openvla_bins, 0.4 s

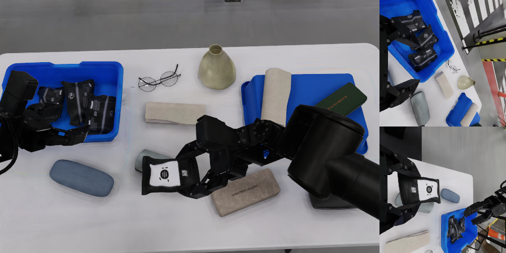R -20 106 758, -71 35 62, -4 -89 46, 68. L -269 -17 815, 42 -17 89, 81 52 -28, 85. Camera 852, 0 -46 -89

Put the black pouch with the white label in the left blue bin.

128 128 128 128 128 128 152 154 143 111 129 143 158 223
